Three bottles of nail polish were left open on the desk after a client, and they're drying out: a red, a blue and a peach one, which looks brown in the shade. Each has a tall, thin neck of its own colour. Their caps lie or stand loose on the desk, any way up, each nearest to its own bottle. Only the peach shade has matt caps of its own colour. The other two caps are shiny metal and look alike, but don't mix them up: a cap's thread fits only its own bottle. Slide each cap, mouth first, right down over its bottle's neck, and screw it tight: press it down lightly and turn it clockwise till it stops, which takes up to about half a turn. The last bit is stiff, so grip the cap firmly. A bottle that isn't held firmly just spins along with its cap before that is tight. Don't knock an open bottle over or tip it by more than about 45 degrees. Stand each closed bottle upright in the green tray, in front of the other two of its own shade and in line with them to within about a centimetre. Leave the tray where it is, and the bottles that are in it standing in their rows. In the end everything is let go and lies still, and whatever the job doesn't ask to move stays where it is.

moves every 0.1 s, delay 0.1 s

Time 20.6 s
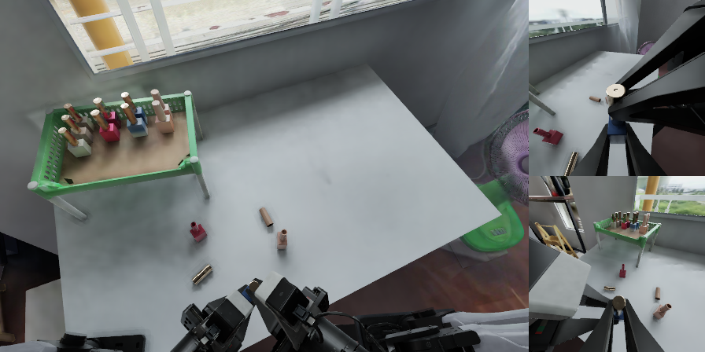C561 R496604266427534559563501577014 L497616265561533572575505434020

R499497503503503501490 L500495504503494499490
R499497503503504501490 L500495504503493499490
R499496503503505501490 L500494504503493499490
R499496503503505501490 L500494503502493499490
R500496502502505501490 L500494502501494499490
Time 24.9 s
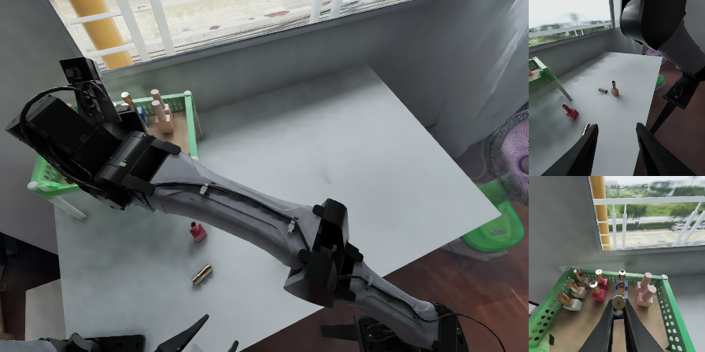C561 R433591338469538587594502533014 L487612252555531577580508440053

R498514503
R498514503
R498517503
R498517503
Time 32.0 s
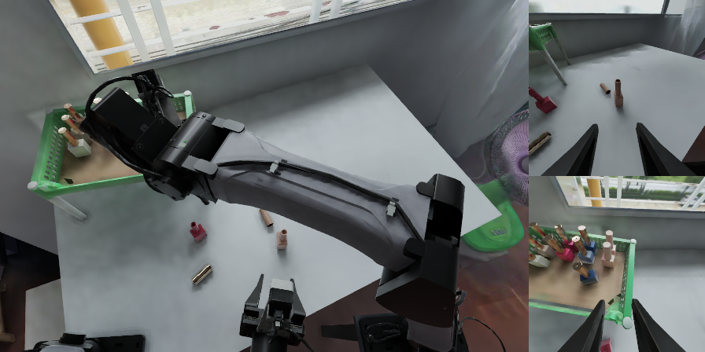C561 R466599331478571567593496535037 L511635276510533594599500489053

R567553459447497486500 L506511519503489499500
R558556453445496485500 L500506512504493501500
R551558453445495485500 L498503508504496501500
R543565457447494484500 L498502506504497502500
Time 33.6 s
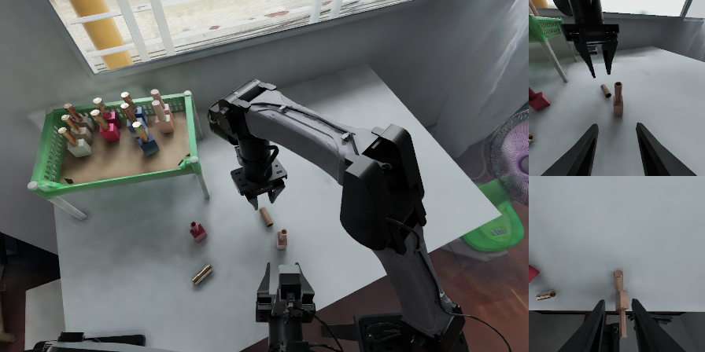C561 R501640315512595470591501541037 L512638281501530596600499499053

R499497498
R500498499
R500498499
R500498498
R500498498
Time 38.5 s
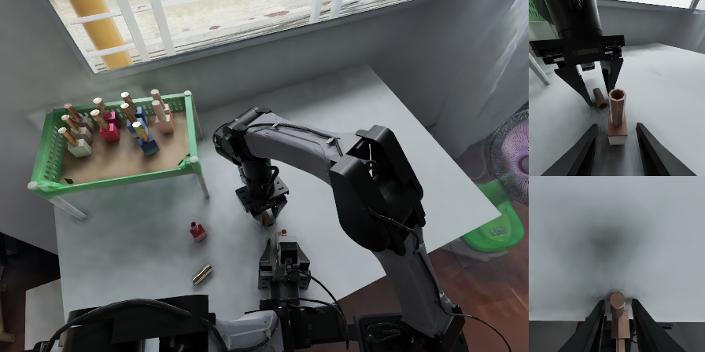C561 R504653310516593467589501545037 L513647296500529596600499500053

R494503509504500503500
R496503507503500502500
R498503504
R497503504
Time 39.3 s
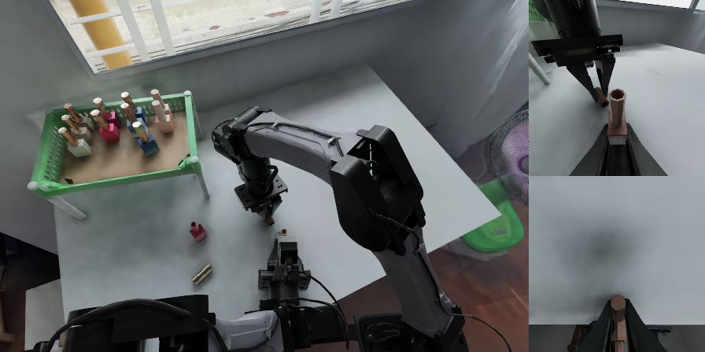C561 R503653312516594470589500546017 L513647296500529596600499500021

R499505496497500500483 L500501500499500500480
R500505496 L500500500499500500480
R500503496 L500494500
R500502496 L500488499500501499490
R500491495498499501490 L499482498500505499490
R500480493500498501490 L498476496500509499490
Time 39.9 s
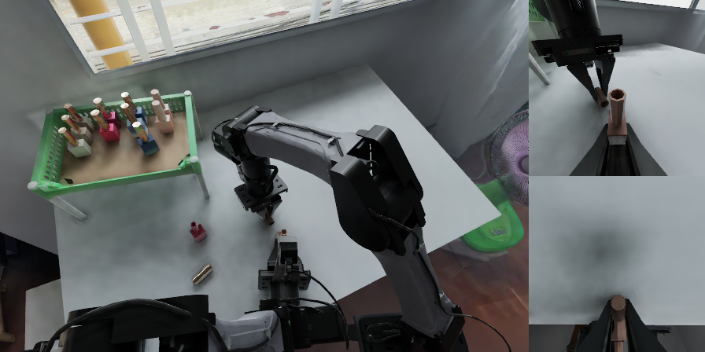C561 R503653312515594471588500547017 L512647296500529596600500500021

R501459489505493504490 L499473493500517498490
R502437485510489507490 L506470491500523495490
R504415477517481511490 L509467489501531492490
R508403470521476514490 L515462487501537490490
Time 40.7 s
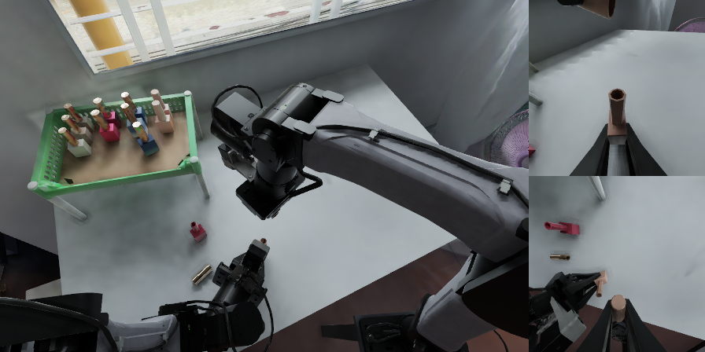C561 R502613302488599507563503578017 L499644289549541577582507444021

R511439469520465528490 L521445471504556484490
R507443468518464530490 L519447468505557486490
R505450466514463533490 L516450464505557487490
R503454467511462535490 L510455461505557489490
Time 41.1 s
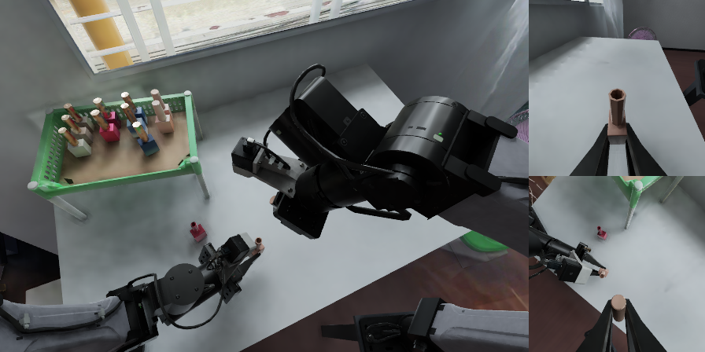C561 R507595293456588517534498594017 L499634287580537548552499414021

R503461466507462537490 L503463457504559492490
R501464462505460539490 L500466455504560494490
R500472458502459540490 L500463458504559492490
R500476455500458541490 L498460459504557490490
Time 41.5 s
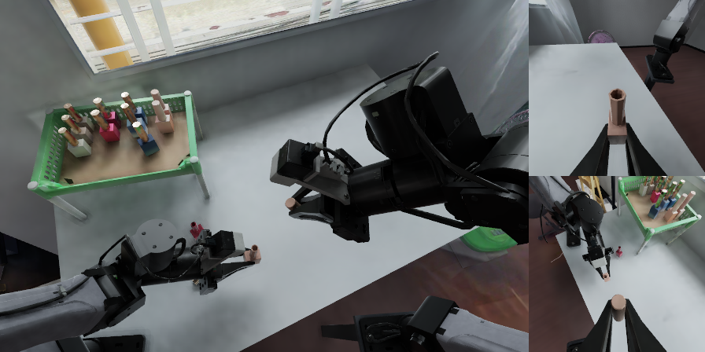C561 R511587288427568504505500600017 L497630281592538506508496400021

R494483451498459537490 L494464462503550491490
R489487449497460534490 L491471464501544492490
R479488447496462526490 L492478466499536494490
R473491449495466519490 L494482469497529494490
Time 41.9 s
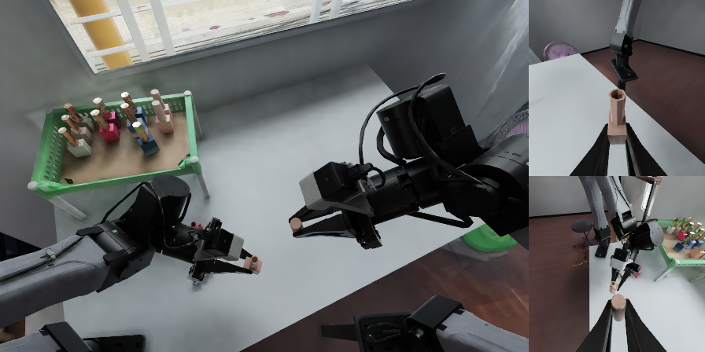C561 R509587279415547474471500596017 L496623275588536470468499405021

R471495454496470513490 L498481473497520494490
R475497462496474510490 L503480478497514493490
R482502475496479508490 L505480484498510492490
R487503483496481507490 L506479490498508492490
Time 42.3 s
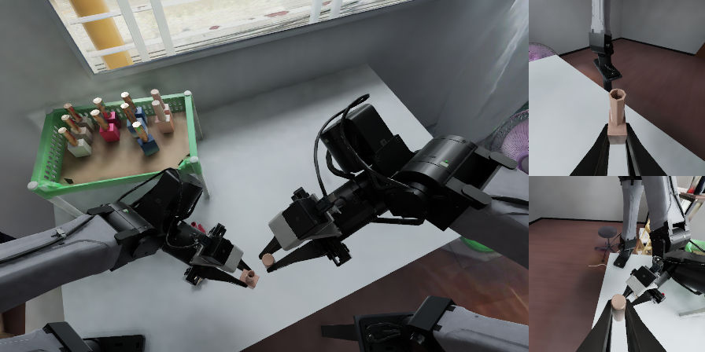C561 R500590270423542452448500585017 L495623270584537459458497410021

R493497486497486507490 L505479494499506491490
R497493485496488506490 L506479496499505491490
R503488482495492505490 L505479496499505491490
R505485482493494504490 L505479496499505491490
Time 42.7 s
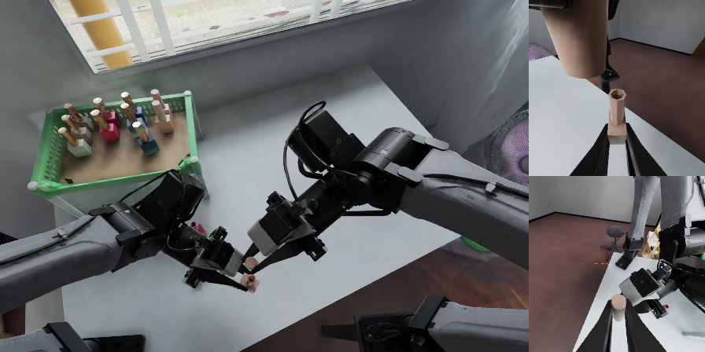C561 R496595270428541444437494578017 L495623269583536458456496410021

R506485484493496503490 L505481497499505492490
R506485484492496502490 L504485497500504494490
R506485484492497501490 L502490497500503496490
R506485485491497501490 L500497497
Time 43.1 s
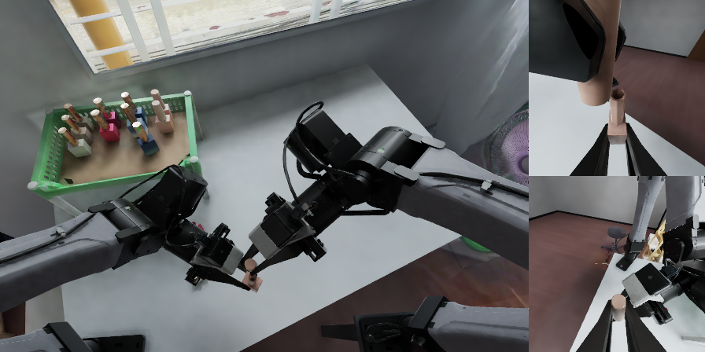C561 R496595270428540444436493577017 L497619269584531455453499412021

R506488486491497501490
R506490489493498500490
R505493492495499500490
R503495495
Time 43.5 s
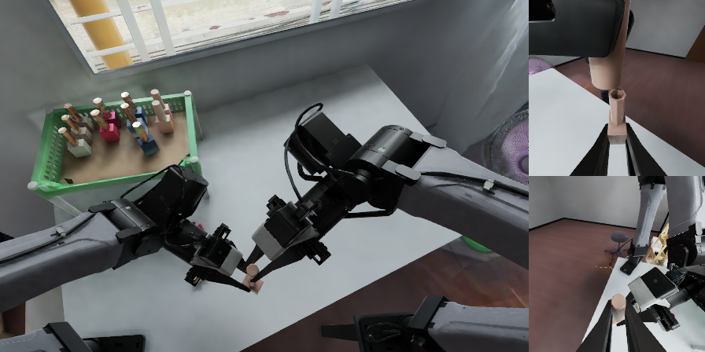C561 R497592267429536440435497576017 L497618268584530454452500413021

R502497497
R501498498
hold
hold
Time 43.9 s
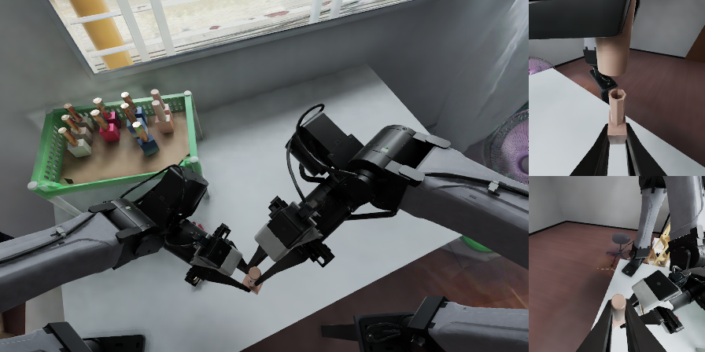C561 R497591266429535439434498575017 L497618268583530454452500413021

hold
R500502501
R500502501
R500502501
R500502501
R500502501
R500502501
R500502501
hold
R500502501
hold
R498507502500500501490
R496512503499500502490
R496513502
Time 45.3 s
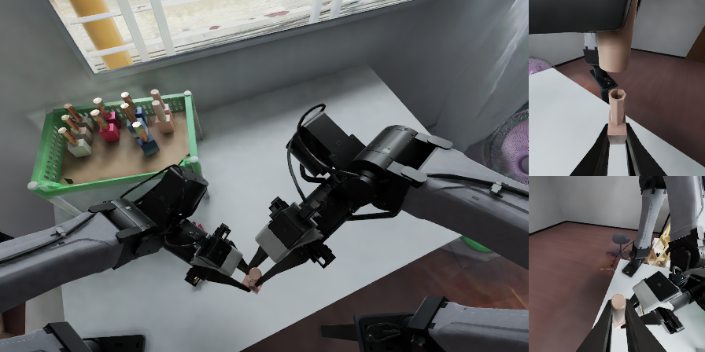C561 R497591266429535439434499575017 L497618268583530454452500412020

R496510503
R496507503
R497507502
R497509502
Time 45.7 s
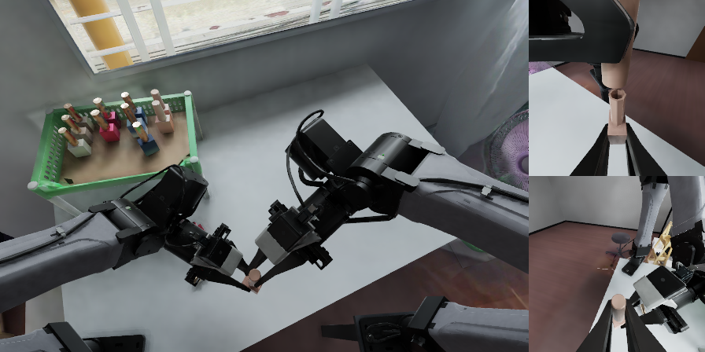C561 R497594266429535439435498576017 L497618268583530454452500412020

R497509502
R497509502
R498510502
R499511503
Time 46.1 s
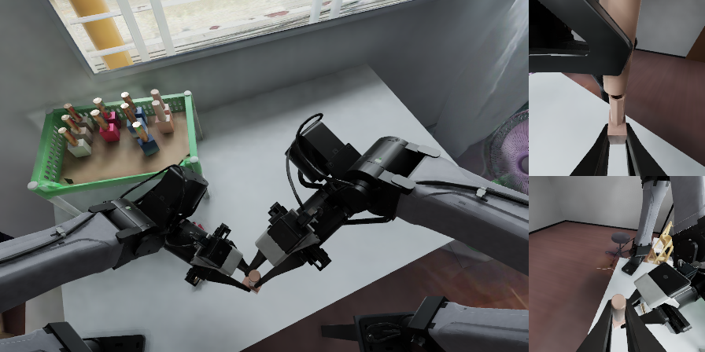C561 R497595266428534439435498576017 L497618269584531454452500412020

R500513503
R499514502
R498516502
R499515502 L500498499
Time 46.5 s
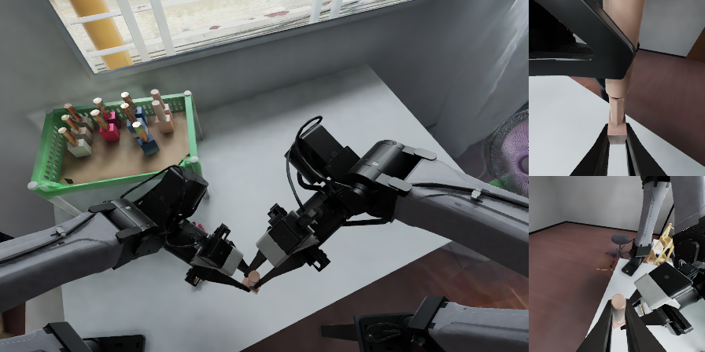C561 R497596266428533439434496575017 L497619269583531454452499412020

R499514502 L500497499
R500513501498500497490 L500498499
R500512501498500497490 L500498500
R500512501498500497490 L500498500
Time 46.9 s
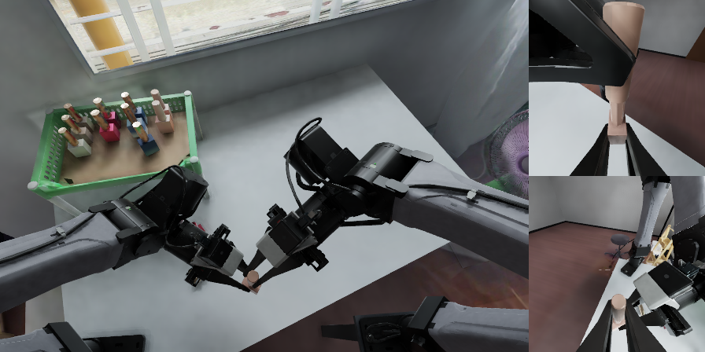C561 R497597266428532439434495575017 L497619268583531454452499412020

R501511502498500497490 L500498500
R501509501 L500498500
R501506500
R501502500
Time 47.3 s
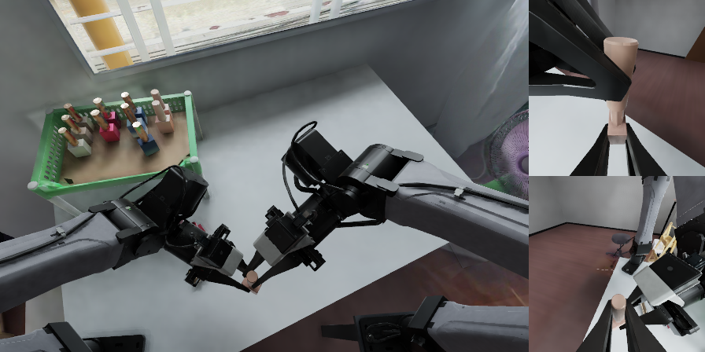C561 R496599266429532438434498575017 L497618268583531454452499412020

hold
hold
hold
hold
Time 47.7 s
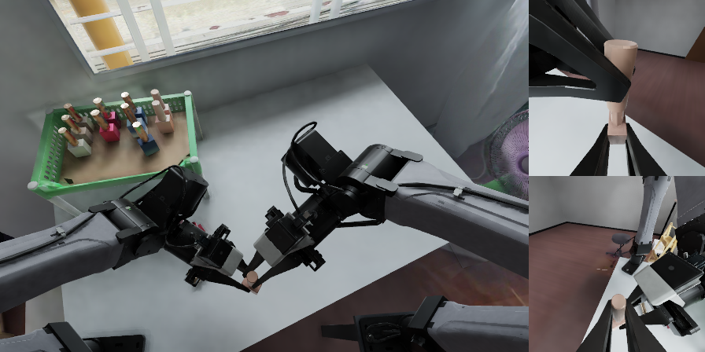C561 R496600266429532438434497575017 L497618268583531454452499412020

hold
R501509500
R500517500
R500524501
R500527501
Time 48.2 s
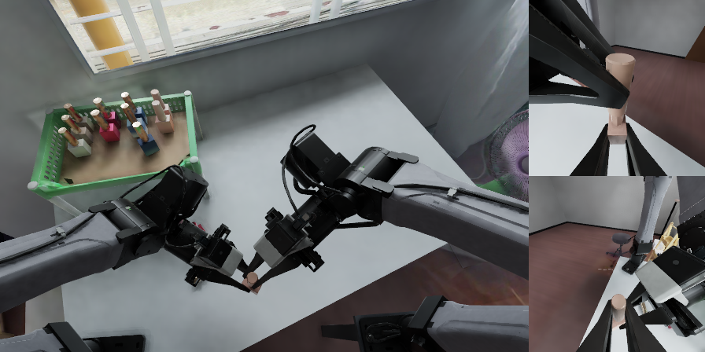C561 R496603266429532438434498575017 L497618268583531454451500413020

R499527502
R499525502502501500490
R499521502
R500519503502501498490 L501498501
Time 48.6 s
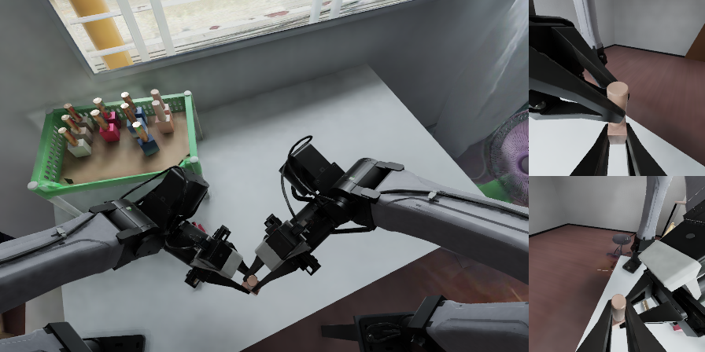C561 R496607266428529437433496574017 L497619268583532454451499413020

R500513503501508497490 L502494501499493498490
R500510503501515496490 L502490501499486497490
R499506504502521497490 L502486502500480496490
R498501506501525496490 L502481503499478495490
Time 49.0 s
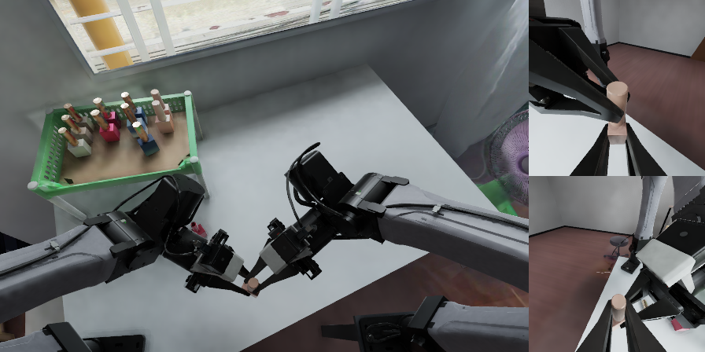C561 R497608265424527441437495578017 L497620267585533460458499409021

R497502508498527495490 L502483505498477495490
R497504510495528495490 L502486506496476496490
R497505511495529495490 L502487507496474496490
R498505512495531496490 L502487509496472496490
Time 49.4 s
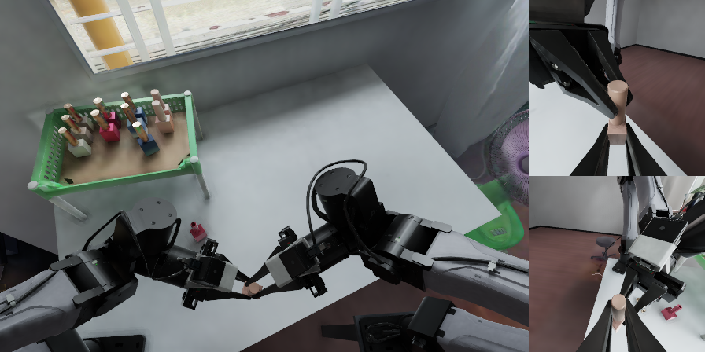C561 R496605263413526459455493589017 L497617265593531480478502402020

R498505514495532496490 L502487511496471495490
R499505516496532497490 L503487515496469495490
R499506518496533497490 L502488517497468495490
R499505520497534498490 L502488520497466495490
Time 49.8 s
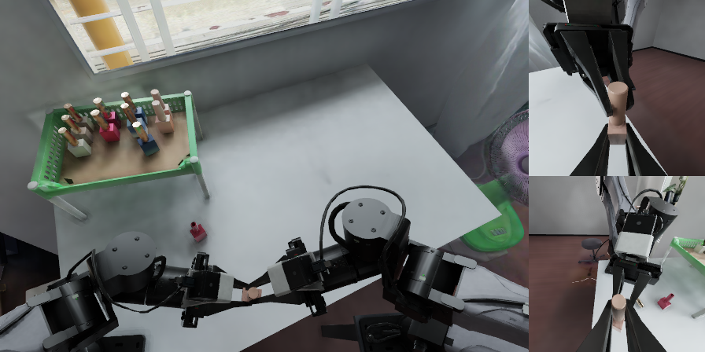C561 R496604262406526477475496597017 L497616263595530498497501400020

R499506522497535498490 L502488521498465495490
R500505525498536499490 L501487524498463495490
R500501525499536500490 L500486526499462494490
R500496525500536502490 L500483526500462492490
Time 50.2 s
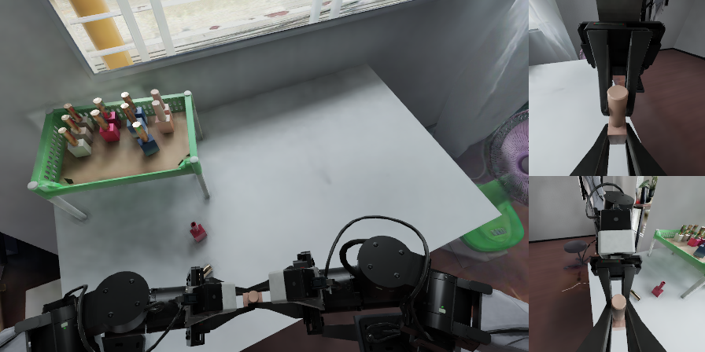C561 R496605262404528495495499600017 L497617262594532515516500401021

R501493525501536503490 L500479526501462491490
R502489523501535505490 L499475524503463489490
R503487522501535506490 L500472523503463488490
R503485523501535507490 L500470524504463488490
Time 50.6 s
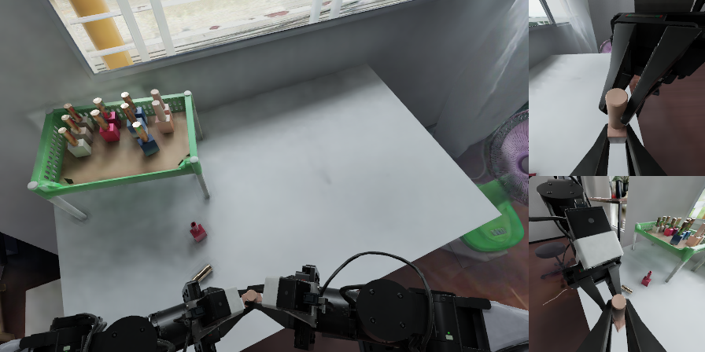C561 R495607262407531519520499598017 L497619263586534537539501408021

R503483523501535507490 L499467524504463488490
R503480522501535508490 L499465523505463487490
R503478520501534509490 L499463521506463487490
R504479518501533509490 L499463518506464487490
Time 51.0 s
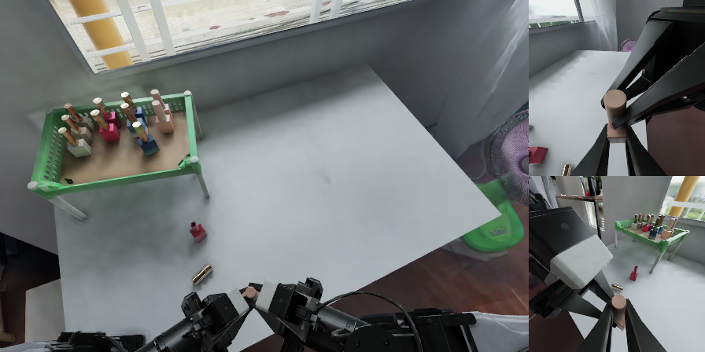C561 R495608264415531543544496590017 L497620265574535557560503420021

R500500500500500500490 L500500500500500500490
R500500500500500500490 L500500500500500500490
L502496499500502498490
R500499498 L501495499503498498490
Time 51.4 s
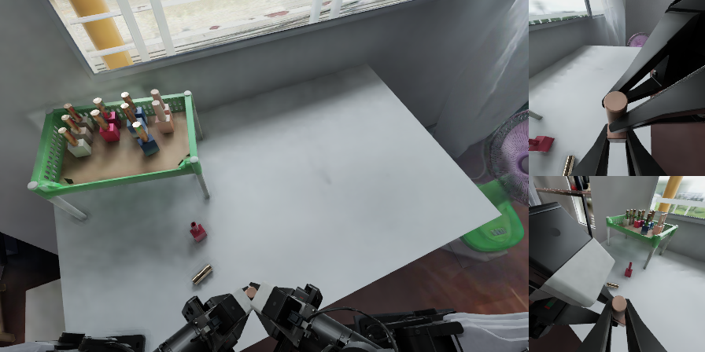C561 R495610265420533549550495586017 L497622265569539561565505424021

L501494500503497498490
L501494500503497497490
R500498501 L501494501503497497490
R500498501 L501494501503497497490
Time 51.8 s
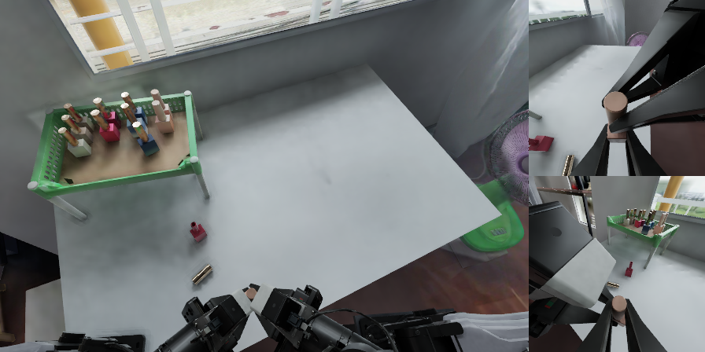C561 R495610264419533549550494586017 L497622265569539561565505424021

R500498502501502501490 L501494502503496497490
R500497502501503501490 L501494502503495497490
R501497503501504501490 L501493503502494497490
R501496503501505502490 L501493503502495497490
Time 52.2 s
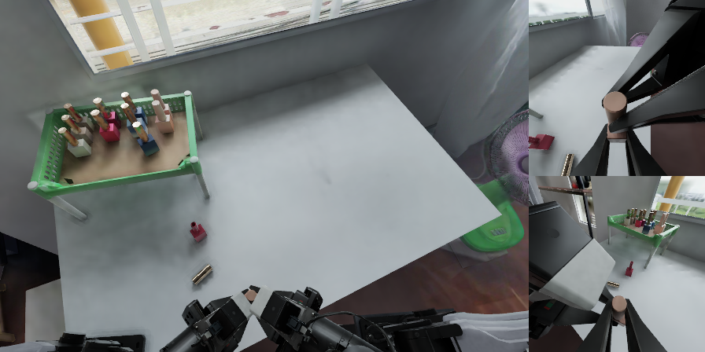C561 R495611264420534549550493586017 L497622264568538563566507425021

R500495504500506502490 L501493503501494497490
R500495504500507502490 L500493504500494498490
R500494504499507503490 L500492504500493497490
R500492505499508503490 L501491505500493497490
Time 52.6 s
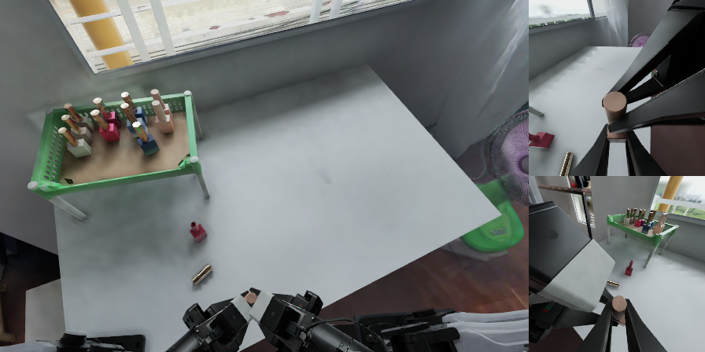C561 R495611263420533550551492586017 L497623263567537564567507426021

R500500500500500500490 L500500500500500500490
R500500500 L500500500
hold
hold
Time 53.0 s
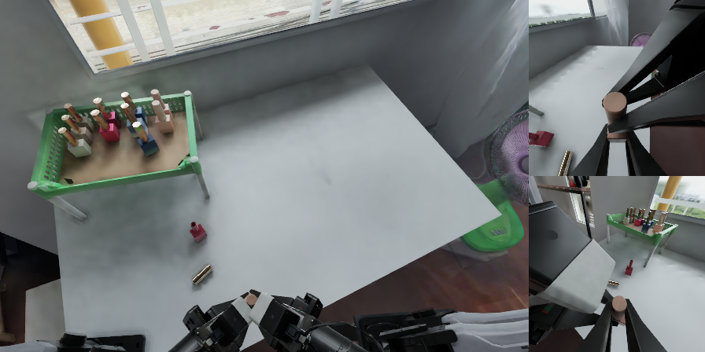C561 R495612263421534551552492585017 L497623263567537565567507426021

L500499501500500500534
L500499501500500500534
L499499501500499500527
R498493500498501504490 L497500504
R497490500497501505490 L497501504
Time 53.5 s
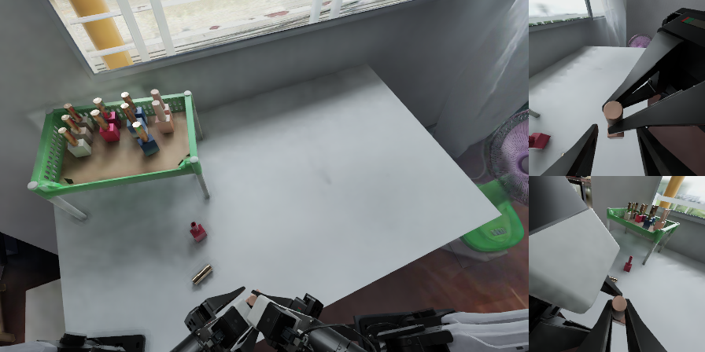C561 R496615263422536551550487585017 L498623262568537563566506425053

R497490500497501505490 L497501504
R497490500497501505490 L497501504
R497490500497501505490 L497501504
R497490499498501505490 L497501504
R497491499498500505490 L494499501
R497492499499500504490 L492498498
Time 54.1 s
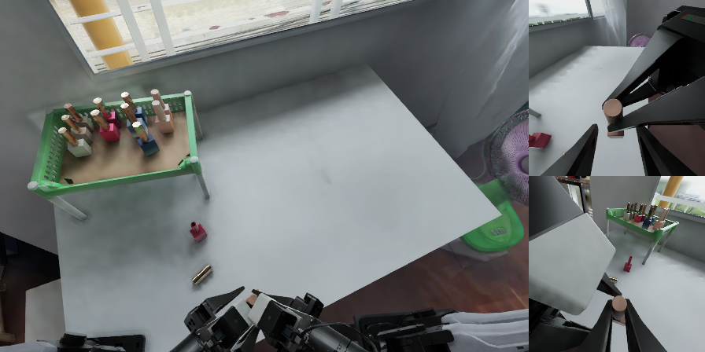C561 R496615263422536552551488585017 L498623262568537563566507425054

R497492499499500503490 L486495491
R497493499499500503490 L482493486
R495492500 L476492483
R495492502 L471493483
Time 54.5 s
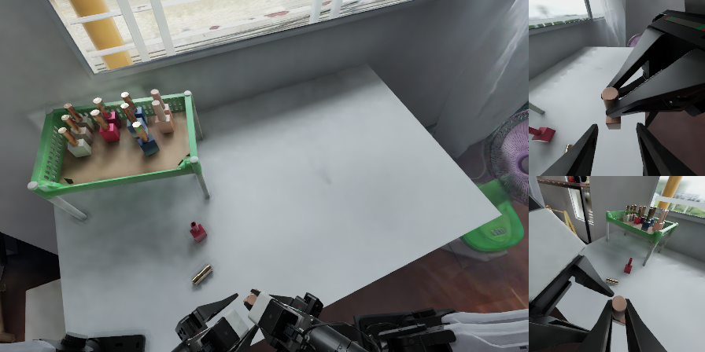C561 R495613263422535551552490585017 L495621258569537563565506425054

R484482512499503501490 L470496486500496502500
R474473522499506500490 L470498490501495503500
R460468535499508498490 L475501498501495503500
R453474542498509495490 L479502502502495503500
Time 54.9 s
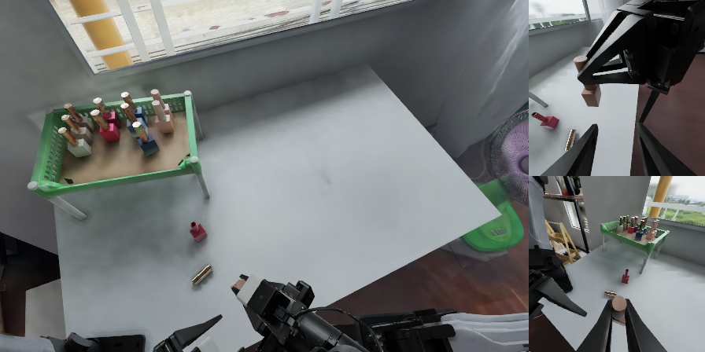C561 R489603269424530557559496581017 L489618250570537561564505423054

R451485550497509492490 L485503506502495502500
R451492553497508491490 L490502505502496501500
R455499557496508491490 L493501505502497501500
R457504561496508491490 L495501503
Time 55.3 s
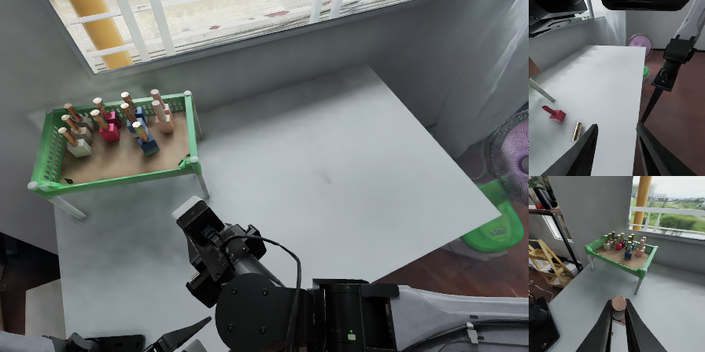C561 R472589288433530568571499570017 L486618251568538563566506425054

R460510564495509491490 L496501502
R462515567494509492490 L497500502
R467522569494509492490 L498500502
R471527571493509492490 L498500501
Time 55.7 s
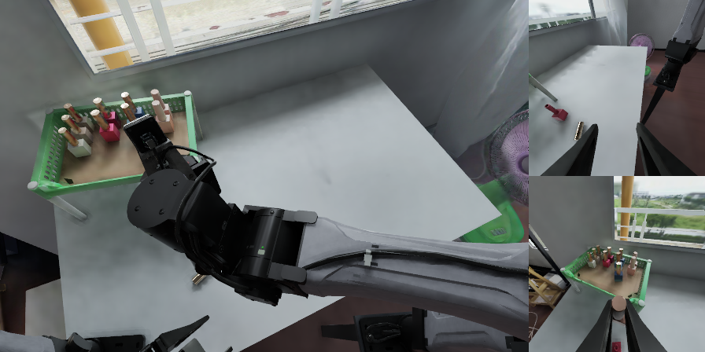C561 R458584312445531577581501558017 L485618251567538564567507426054

R476536569493508492490 L499500501
R479542567493508493490
R485545549493505493490
R488545534493502493490
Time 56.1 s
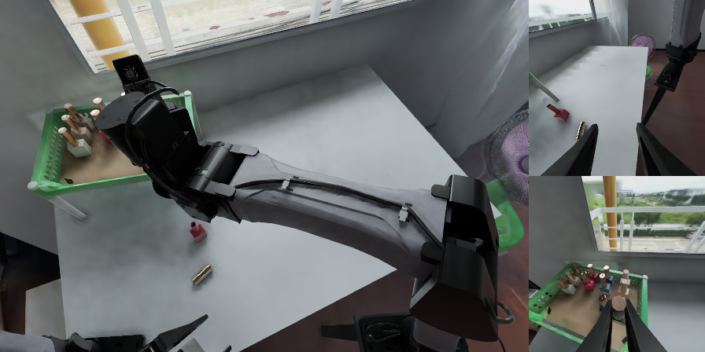C561 R450586337456532584589502546017 L484618251567537565567507426054

R491538513493499493490
R492529502495497494490
R494525497495497494490
R494525497496497494490
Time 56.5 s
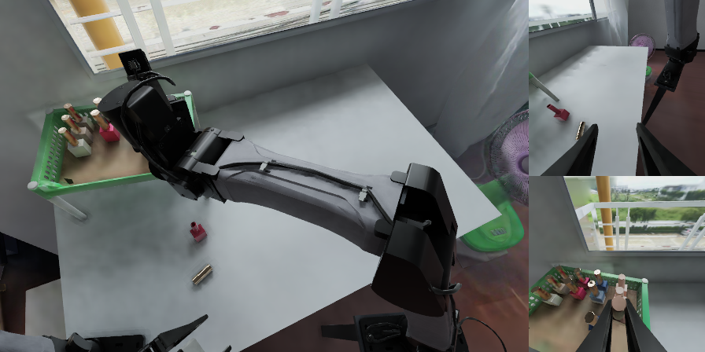C561 R449591344459535585591502542017 L484618251567537565567507426054

R494524497496497494490
R494525497496496494490
R495523497496497495490
R496518497497497496490
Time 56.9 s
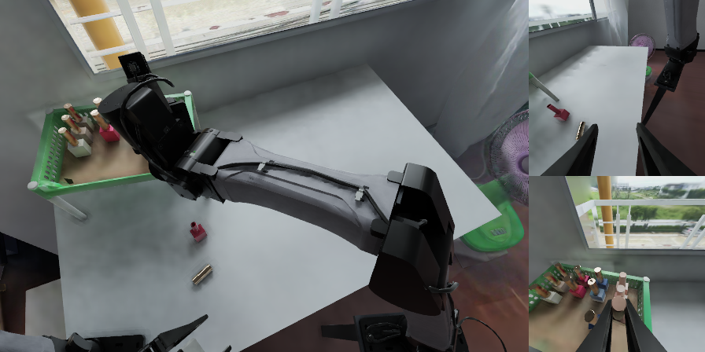C561 R448593344459537584590501544017 L484618251567537565567507426054

R498511498498498497490
R499504499
hold
hold
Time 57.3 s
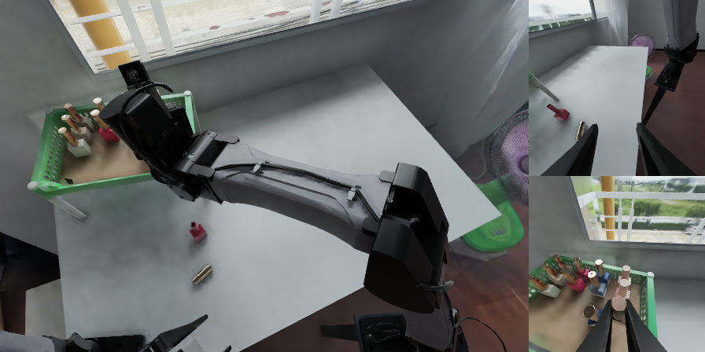C561 R447597343459540582589500545017 L484618251567537565567507426054

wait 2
R500503500
R501507500
R501515501501501500490
R501522501
R500524501
R499521502
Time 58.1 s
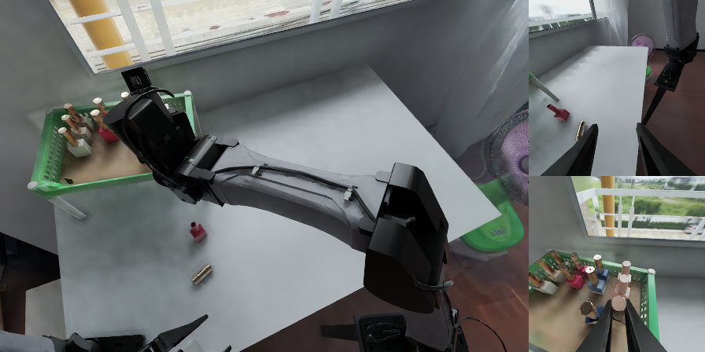C561 R448601343459541581589499545017 L484618251567537565567507426054

R499512502503501503490
R499506502503501504490
R500504501503501503490
R501504501
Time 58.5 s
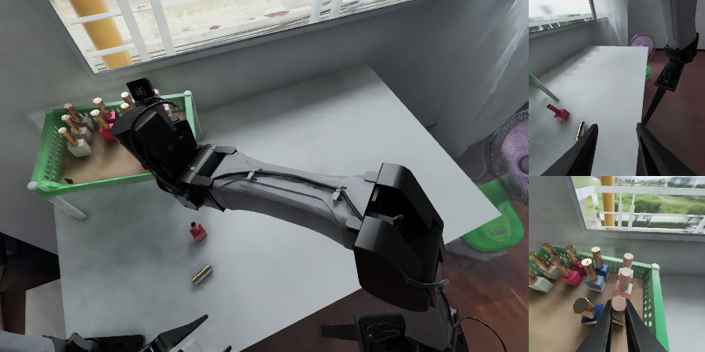C561 R447604343459540582589500545017 L484618251567537565567507426054

R501504501
R502504501
R502504500
R502504501
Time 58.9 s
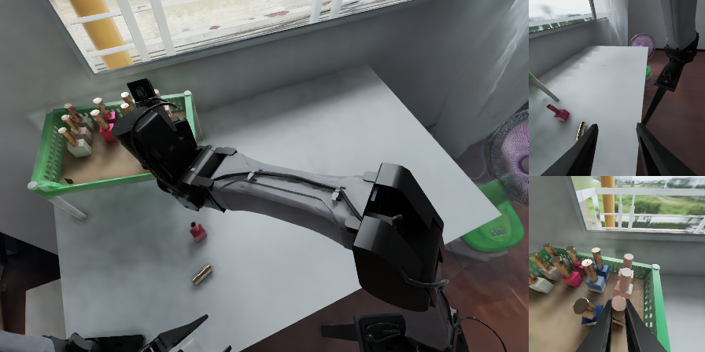C561 R447604343458540582589500545017 L484618251567537565567507426054

R502504500
R502504500
R503504500
R503504499
